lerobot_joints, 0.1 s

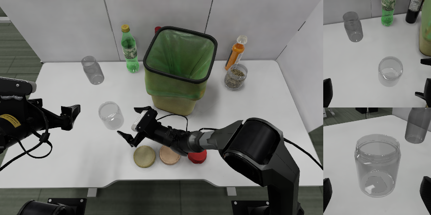R joints 52 124 -55 -12 -46 3, 302 124 105, 46 84 -28, 88 -48 1, 99. L joints -9 43 -49 -1 49 2, 241 268 313, 75 -12 -65, -17 -99 0, 99. Camera 0 -3 722, 50 2 -86, 1 -100 -1
{"right_j1.pos": 52.5, "right_j2.pos": 123.5, "right_j3.pos": -54.7, "right_j4.pos": -11.7, "right_j5.pos": -45.9, "right_j6.pos": 2.9, "right_grip.pos": 99, "left_j1.pos": -8.5, "left_j2.pos": 43.5, "left_j3.pos": -48.8, "left_j4.pos": -1.0, "left_j5.pos": 48.6, "left_j6.pos": 1.6, "left_grip.pos": 99}

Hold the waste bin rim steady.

{"right_j1.pos": 52.2, "right_j2.pos": 123.0, "right_j3.pos": -54.4, "right_j4.pos": -12.3, "right_j5.pos": -46.4, "right_j6.pos": 3.2, "right_grip.pos": 100, "left_j1.pos": -8.5, "left_j2.pos": 43.5, "left_j3.pos": -48.9, "left_j4.pos": -1.0, "left_j5.pos": 48.6, "left_j6.pos": 1.6, "left_grip.pos": 100}
